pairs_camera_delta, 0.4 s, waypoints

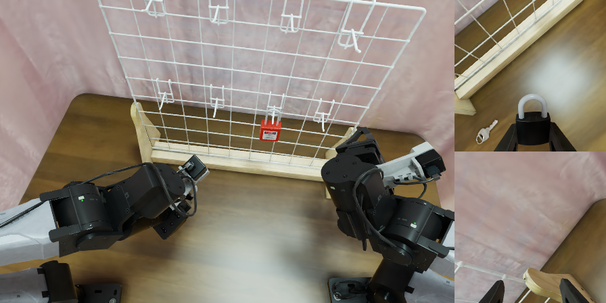R 266 -13 599, 39 -65 65, 54 73 41, 58. L -92 94 638, 35 -3 94, 68 70 -23, 31. Camera 720, 0 -52 -85

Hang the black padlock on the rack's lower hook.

R: position x=+59 y=+39 z=+18 rotation rx=-13.7 ry=-3.8 rz=+16.8 grip=-1 | L: position x=+21 y=-45 z=-23 rotation rx=+14.3 ry=+6.1 rz=-13.6 grip=-10
